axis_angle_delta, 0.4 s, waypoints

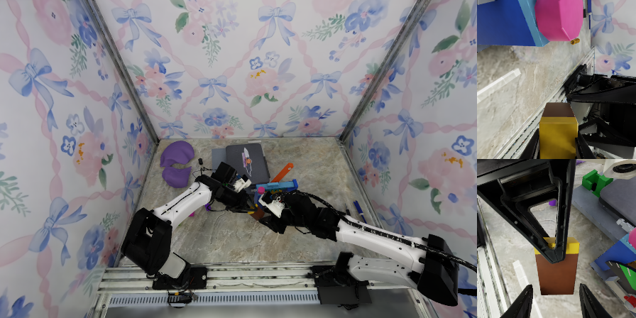R 184 -19 166, 32 70 -64, 86 -50 -11, 48. L 210 29 171, -18 -79 -58, -19 -55 81, 30. Camera -116 85 900, 62 -1 -78, -1 -100 0

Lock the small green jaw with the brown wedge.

right position: -1.3 1.1 2.6; rotation: -0.08 -0.87 -0.49 3.4; gripper: 4.9
left position: 4.8 4.3 -0.1; rotation: 0.25 -0.90 -0.35 21.5; gripper: 1.7
